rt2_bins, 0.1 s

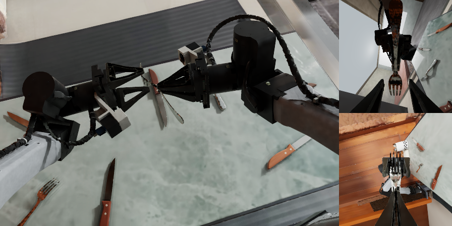R 363 -91 260, 19 97 -13, -24 -8 -97, 6. L 399 -53 246, -3 -100 9, -25 -8 -97, 52. Camera 91 -22 701, 43 -13 -89, -29 -96 0

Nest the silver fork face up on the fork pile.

0 127 126 128 128 128 128 255 128 128 128 128 128 128 113
